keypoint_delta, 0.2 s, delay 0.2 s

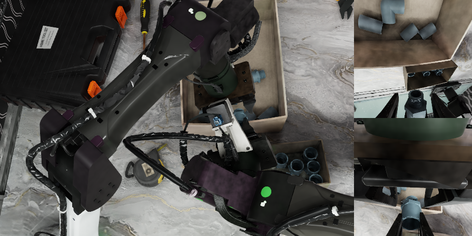R 10 693 248, 0 49 87, 95 -28 16, 23. L 6 698 283, 27 94 -20, 96 -25 13, 49. Camera 868, -14 92 36, 99 15 0

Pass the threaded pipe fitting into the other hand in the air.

R510500499507503497486510495 L449471497516496531504509573
